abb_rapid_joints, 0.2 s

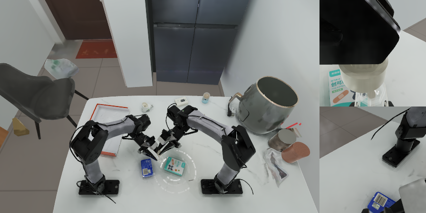R joints 40 96 73 -71 -68 -97, 117 -4 210, -62 70 -37, 74 67 3, 16. L joints -39 103 61 -56 71 97, 120 10 129, -64 -69 -34, -75 67 4, 26. Camera -166 -24 980, 57 2 -82, 0 -100 -3
T_ROB_R: MoveAbsJ [39.7,95.6,72.6,-71.1,-67.6,-96.7], vmax, fine, tool0;
T_ROB_R: g_MoveTo 15.5;
T_ROB_L: MoveAbsJ [-39.4,103.5,61.3,-55.8,70.7,96.7], vmax, fine, tool0;
T_ROB_L: g_MoveTo 26.3;

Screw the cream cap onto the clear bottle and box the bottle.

T_ROB_R: MoveAbsJ [39.8,98.2,71.5,-69.3,-67.7,-96.6], vmax, fine, tool0;
T_ROB_R: g_MoveTo 0.0;
T_ROB_L: MoveAbsJ [-39.3,103.5,61.5,-54.6,70.3,96.7], vmax, fine, tool0;
T_ROB_L: g_MoveTo 0.0;
